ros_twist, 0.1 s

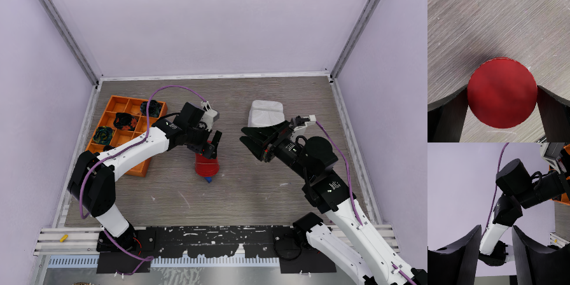R 216 -104 354, 74 68 -2, -5 2 -100, 37. L 302 21 112, 33 -47 -82, -60 -77 20, 81. Camera -141 -35 952, 49 3 -87, -1 -100 -4

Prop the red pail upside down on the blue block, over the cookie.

right_twist: {linear: {x: 0.000, y: 0.000, z: 0.000}, angular: {x: 0.00, y: 0.00, z: 0.00}}
right_gripper: {position: 0.036}
left_twist: {linear: {x: 0.000, y: 0.000, z: 0.000}, angular: {x: 0.00, y: 0.00, z: 0.00}}
left_gripper: {position: 0.045}
